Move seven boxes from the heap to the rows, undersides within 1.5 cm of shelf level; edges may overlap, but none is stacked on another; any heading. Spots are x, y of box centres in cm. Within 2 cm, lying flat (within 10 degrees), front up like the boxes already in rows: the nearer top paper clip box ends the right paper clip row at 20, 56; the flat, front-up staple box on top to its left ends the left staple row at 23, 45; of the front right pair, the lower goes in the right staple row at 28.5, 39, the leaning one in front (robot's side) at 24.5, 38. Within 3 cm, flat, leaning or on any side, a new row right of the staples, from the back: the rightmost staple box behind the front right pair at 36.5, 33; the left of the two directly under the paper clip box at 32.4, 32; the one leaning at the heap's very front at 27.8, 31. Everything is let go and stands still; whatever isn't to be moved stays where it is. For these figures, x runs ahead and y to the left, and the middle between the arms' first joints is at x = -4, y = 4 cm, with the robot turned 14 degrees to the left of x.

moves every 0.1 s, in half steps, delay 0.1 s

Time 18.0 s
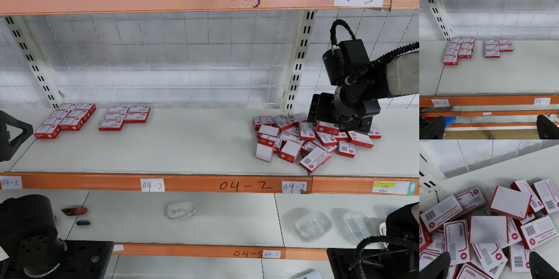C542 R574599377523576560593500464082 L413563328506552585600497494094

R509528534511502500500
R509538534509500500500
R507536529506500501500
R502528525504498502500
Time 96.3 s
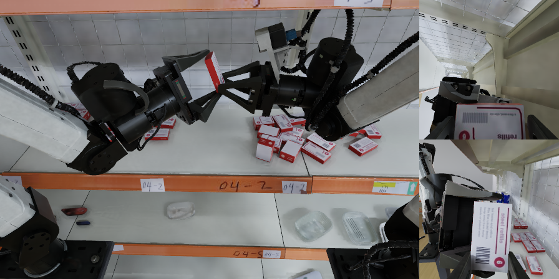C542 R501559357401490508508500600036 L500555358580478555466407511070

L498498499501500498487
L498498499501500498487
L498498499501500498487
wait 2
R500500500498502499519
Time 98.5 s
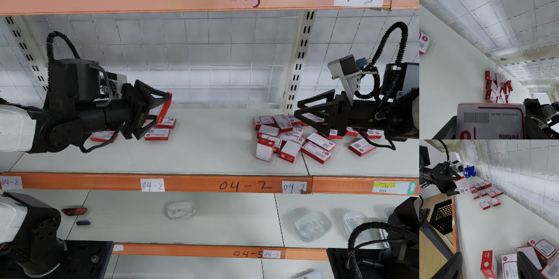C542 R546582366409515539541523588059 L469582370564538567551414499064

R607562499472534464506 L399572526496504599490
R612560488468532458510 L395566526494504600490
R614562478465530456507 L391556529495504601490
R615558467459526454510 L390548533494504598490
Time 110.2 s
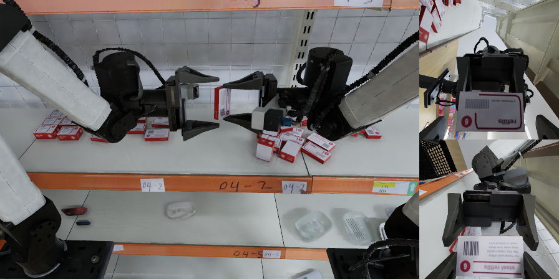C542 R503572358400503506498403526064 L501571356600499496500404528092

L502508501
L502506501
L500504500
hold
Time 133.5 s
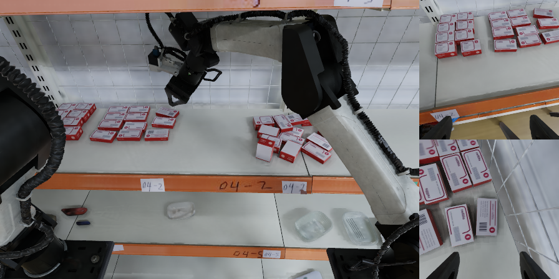C542 R471599408455583531537486592063 L397586343517565574598499479080

R498510499
R498510499
R498510499
R499510497
R501510498
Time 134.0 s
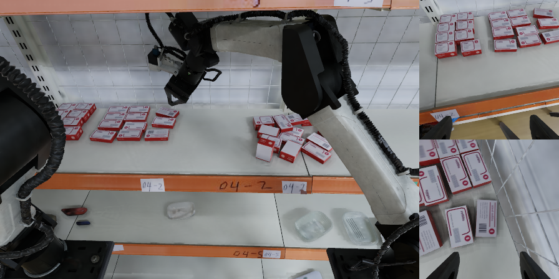C542 R470599408454583532537486592063 L397586343517565574598499479080

R501510498
R502510501
R501510498
R500510500
R501510498
R502510501
R502510501
R500508500
R501508498
R500506500
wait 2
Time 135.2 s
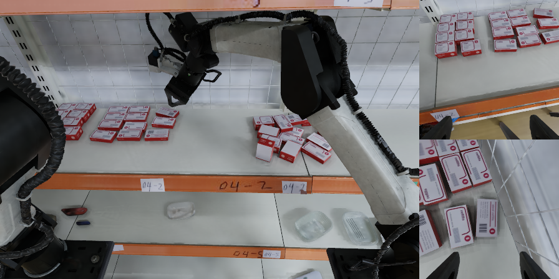C542 R470600408454583531537486592063 L397586343517565574598499479080

hold
R500496500
R500496500
R500496500
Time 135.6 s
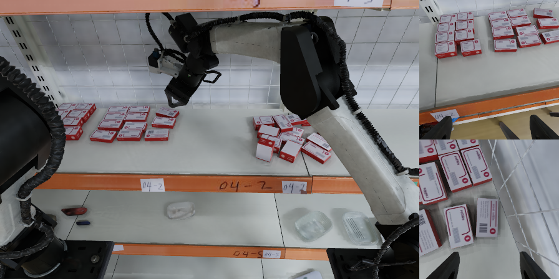C542 R470601408455584531537486592063 L397586343517565574598499479080

done
